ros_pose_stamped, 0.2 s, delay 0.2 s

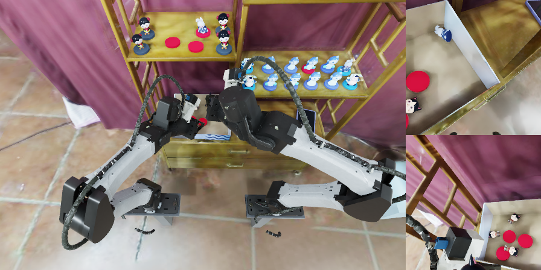R 231 9 352, 82 44 -37, 25 -85 -46, 23. L 258 54 183, 54 -59 -60, -59 -77 24, 26. Camera -196 17 839, 52 3 -85, 2 -100 -2
right_pose: {position: {x: 0.2307, y: 0.0090, z: 0.3521}, orientation: {x: -0.826, y: 0.012, z: -0.492, w: 0.273}}
right_gripper: {position: 0.0230}
left_pose: {position: {x: 0.2585, y: 0.0542, z: 0.1825}, orientation: {x: 0.862, y: -0.233, z: 0.380, w: 0.241}}
left_gripper: {position: 0.0258}

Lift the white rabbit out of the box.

right_pose: {position: {x: 0.2201, y: 0.0299, z: 0.4023}, orientation: {x: -0.824, y: -0.014, z: -0.530, w: 0.200}}
right_gripper: {position: 0.0197}
left_pose: {position: {x: 0.2933, y: 0.0477, z: 0.1601}, orientation: {x: 0.894, y: -0.255, z: 0.316, w: 0.187}}
left_gripper: {position: 0.0147}
